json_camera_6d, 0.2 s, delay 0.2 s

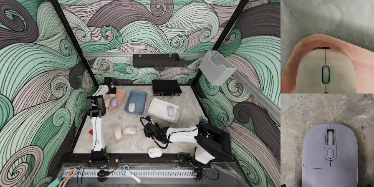R 74 284 765, -25 8 96, 91 -32 27, 81. L -294 -15 1001, -1 17 98, 100 0 1, 55. Camera 796, 0 -65 -76
{"right": {"position": [0.074, 0.284, 0.765], "rotation": [-0.332, -0.943, -0.005, 0.909, -0.321, 0.267], "gripper": 0.081}, "left": {"position": [-0.294, -0.015, 1.001], "rotation": [-0.002, -0.985, 0.174, 1.000, -0.001, 0.006], "gripper": 0.055}}

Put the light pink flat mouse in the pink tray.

{"right": {"position": [0.074, 0.285, 0.773], "rotation": [-0.320, -0.947, -0.003, 0.916, -0.310, 0.256], "gripper": 0.075}, "left": {"position": [-0.295, 0.000, 1.012], "rotation": [-0.014, -0.980, 0.198, 1.000, -0.013, 0.006], "gripper": 0.070}}
